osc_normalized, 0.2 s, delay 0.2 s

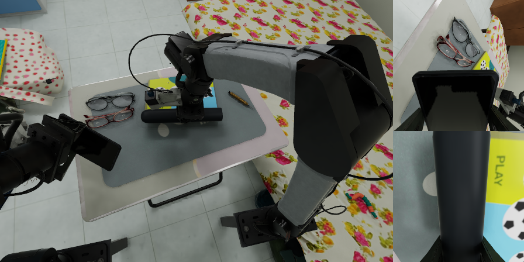R 329 -68 43, 2 17 -99, 99 -11 0, 40. L 256 191 128, 60 -35 -72, 52 -51 68, 75. Camera 52 -1 569, 38 -16 -91, -19 -98 10

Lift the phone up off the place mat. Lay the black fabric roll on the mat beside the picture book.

[-0.002, -0.002, -0.034, 0.000, 0.000, 0.000, 1.00, 0.000, 0.000, 0.000, 0.000, 0.000, 0.000, 0.28]
